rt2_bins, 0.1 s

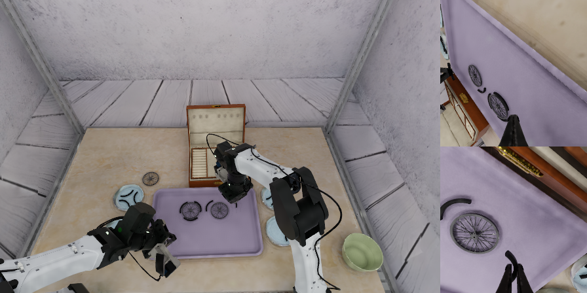R 342 -117 55, -1 0 -100, 56 -83 0, 7. L 204 86 63, 33 -56 -76, -38 66 -65, 0. Camera -120 -51 869, 66 -2 -75, -1 -100 1

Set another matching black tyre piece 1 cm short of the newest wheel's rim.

0 129 129 127 127 128 127 247 128 128 128 128 128 128 255
